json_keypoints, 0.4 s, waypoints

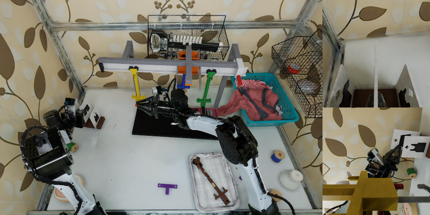R 433 161 220, 16 99 1, 1 1 -100, 16. L 473 466 122, 91 -18 -37, -19 -98 -1, 2. Camera -115 49 881, 62 2 -78, 0 -100 -2
{"right": {"points": [414.3, 42.5, 218.9, 433.3, 160.9, 237.6, 433.7, 161.1, 201.9]}, "left": {"points": [363.6, 487.0, 167.2, 470.8, 455.2, 122.3, 475.1, 476.9, 122.5]}}

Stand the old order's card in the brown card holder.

{"right": {"points": [414.3, 42.5, 218.8, 433.1, 161.0, 232.8, 433.4, 161.1, 206.7]}, "left": {"points": [362.2, 487.1, 162.4, 469.3, 457.0, 116.4, 473.0, 476.7, 116.5]}}
